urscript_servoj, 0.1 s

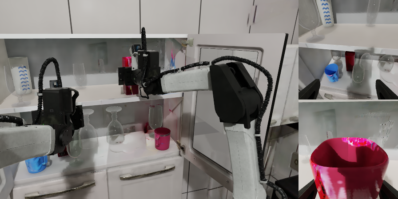R joints 24 105 90 14 15 0, 545 -46 380, 99 15 -1, 15 -99 0, 89. L joints -14 64 40 14 -25 -3, 379 218 284, 97 19 -16, 19 -98 -3, 87. Camera -268 93 528, 92 -25 -31, -26 -97 0
servoj([0.4193, 1.8293, 1.5733, 0.2503, 0.2638, 0.0000]) # right
rq_move(13) # right
servoj([-0.2397, 1.1083, 0.6951, 0.2357, -0.4330, -0.0518]) # left
rq_move(19) # left

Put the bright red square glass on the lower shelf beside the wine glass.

rq_move(16) # right
servoj([-0.1038, 1.1571, 0.8924, 0.1038, -0.4794, -0.0578]) # left
rq_move(17) # left
